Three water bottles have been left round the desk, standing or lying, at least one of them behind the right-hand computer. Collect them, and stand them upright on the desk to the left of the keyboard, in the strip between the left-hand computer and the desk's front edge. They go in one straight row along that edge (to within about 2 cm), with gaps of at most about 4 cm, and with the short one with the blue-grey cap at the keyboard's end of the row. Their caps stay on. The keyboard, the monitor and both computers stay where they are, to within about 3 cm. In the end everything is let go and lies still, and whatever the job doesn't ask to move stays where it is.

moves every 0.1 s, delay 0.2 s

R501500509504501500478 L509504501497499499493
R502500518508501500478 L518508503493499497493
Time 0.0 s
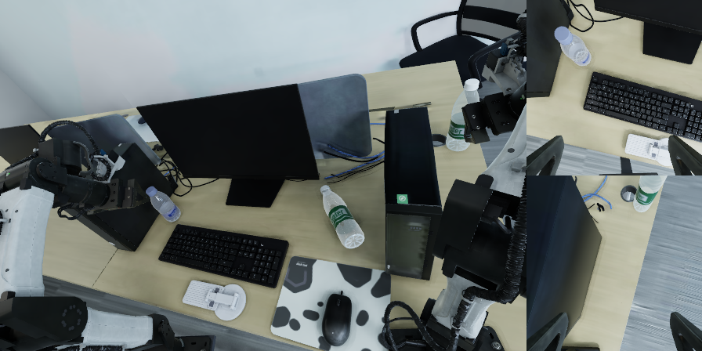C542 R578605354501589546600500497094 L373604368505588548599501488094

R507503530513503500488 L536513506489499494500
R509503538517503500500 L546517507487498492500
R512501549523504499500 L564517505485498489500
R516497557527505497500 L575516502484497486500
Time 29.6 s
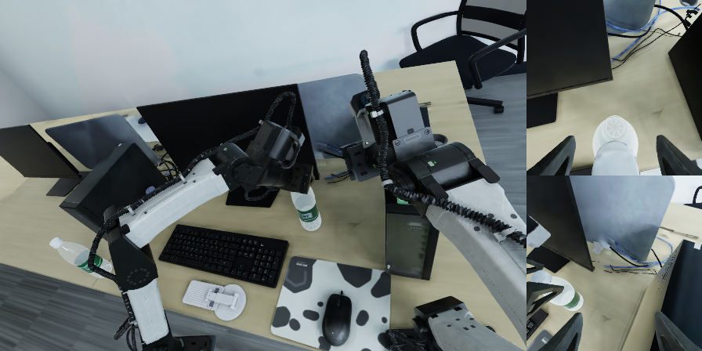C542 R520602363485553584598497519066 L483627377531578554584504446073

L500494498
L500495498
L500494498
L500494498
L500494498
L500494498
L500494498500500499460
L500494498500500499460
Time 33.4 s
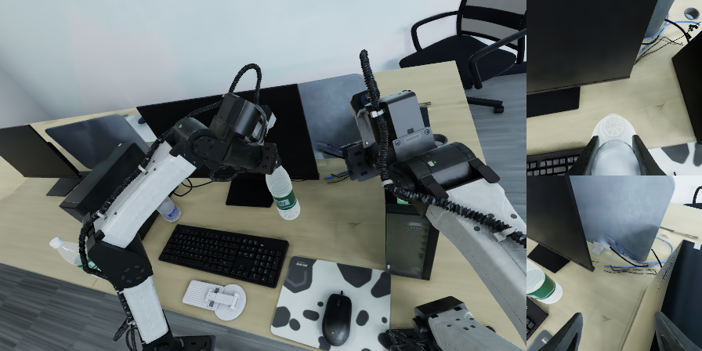C542 R520602363485552584598497519066 L470609377529579554587502451030

L505501505
L504501505
L505501505
L505501505
L505501505
L504501505
L504501506
L504501505
L494497508503499499490
L483493511503498499490
L463488515503495499490
L448473517505492497490
L432462516507489496490
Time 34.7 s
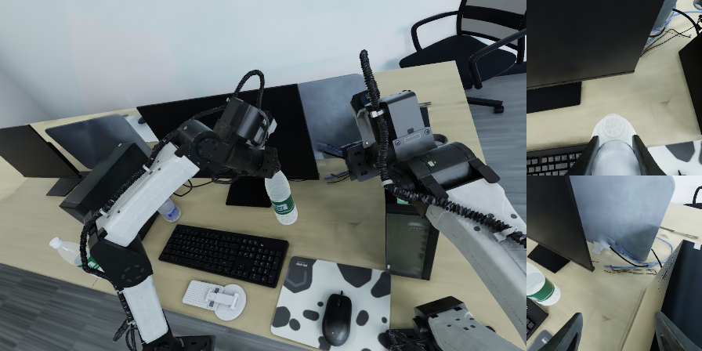C542 R520602363485552584598497519066 L468614378525582551588503452030

L424460513508488496490
L419468508507488497490
L419477506505488499490
L422480507506488498490
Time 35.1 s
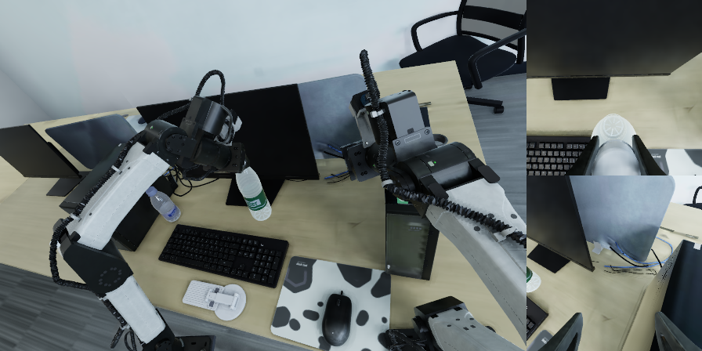C542 R520602363485552584598497519066 L446608384518581555594502466030

L426479509508488497490
L425482505508488498490
L425481504509487498490
L425482501510487499490
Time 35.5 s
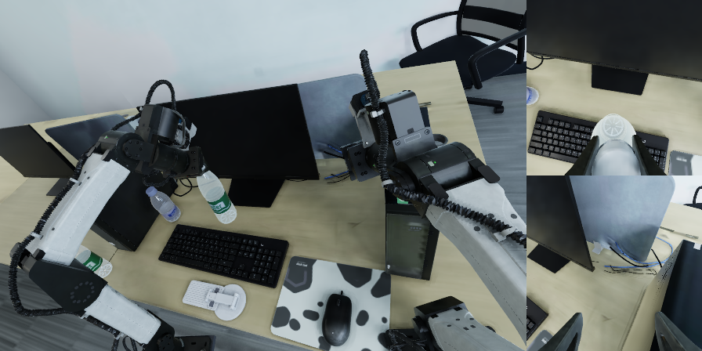C542 R520602363485552584598497519066 L417606386507582557599502484030

L425484500510487500490
L425487497509487501490
L425488496509487501490
L425490493509487502490
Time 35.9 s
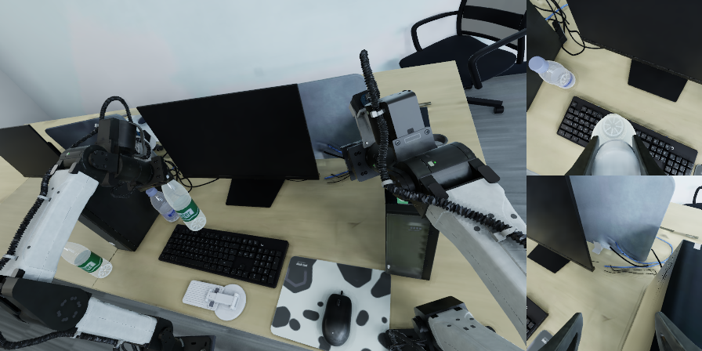C542 R520602363485552584598497519066 L390606384496581558600501505030

L425491491510487503490
L427491489510488504490
L427490489510488505490
L429493490509489505490
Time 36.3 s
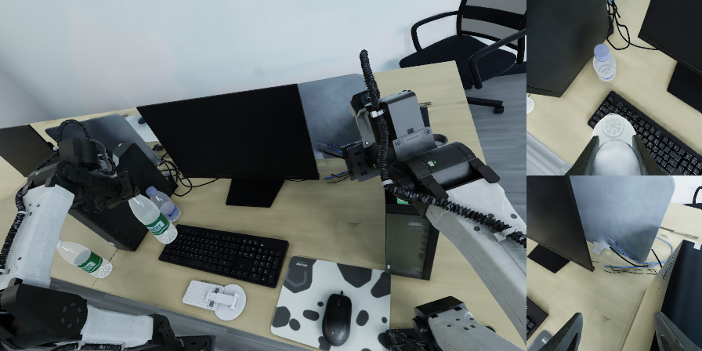C542 R520602363485552584598497519066 L363609378482581555596502528030

L430496492508490505490
L435495491507491506490
L437494491507493506490
L441496493507494506490
